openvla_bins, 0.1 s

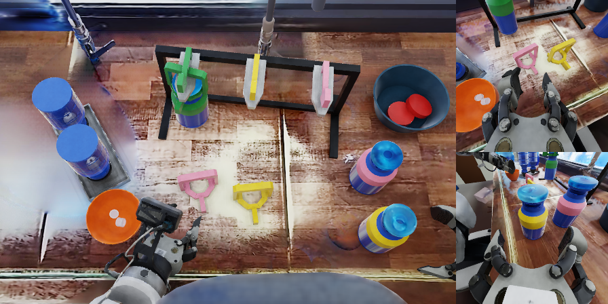R 366 159 805, -92 -26 30, 36 -86 36, 114. L -81 125 815, 33 -58 74, 93 34 -16, 41. Camera 893, 0 -38 -92

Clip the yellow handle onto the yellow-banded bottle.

128 128 128 128 128 128 244 135 131 132 121 124 127 84
